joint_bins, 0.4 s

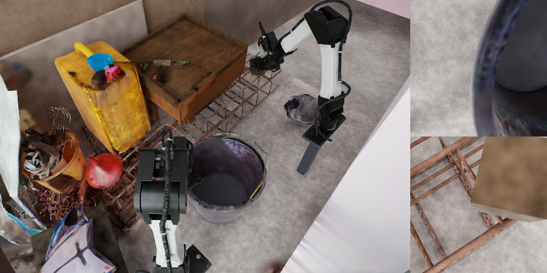R joints -14 114 56 4 10 13, 428 -535 320, 52 -30 -80, -50 -87 0, 94. L joints -46 101 46 -24 4 -40, 205 172 305, 8 -18 -98, -12 -98 17, 64. Camera -176 461 1188, 44 -44 -78, -71 -71 0

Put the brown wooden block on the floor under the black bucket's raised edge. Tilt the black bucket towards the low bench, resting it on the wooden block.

127 141 142 136 151 148 255 125 151 122 155 128 127 171
